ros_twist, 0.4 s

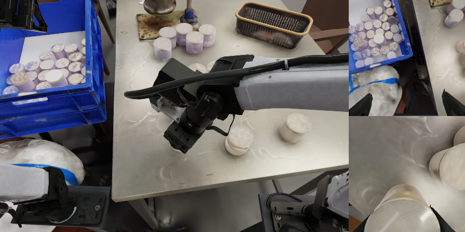R 168 14 82, 17 25 -95, 83 -56 0, 64. L 276 343 313, 51 1 -86, -1 -100 -2, 92. Camera -95 9 565, 55 5 -83, 5 -100 -3

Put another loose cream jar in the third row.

right_twist: {linear: {x: -0.003, y: -0.005, z: 0.007}, angular: {x: -0.05, y: 0.03, z: -0.02}}
right_gripper: {position: 0.058}
left_twist: {linear: {x: 0.000, y: 0.000, z: 0.000}, angular: {x: 0.00, y: 0.00, z: 0.00}}
left_gripper: {position: 0.092}
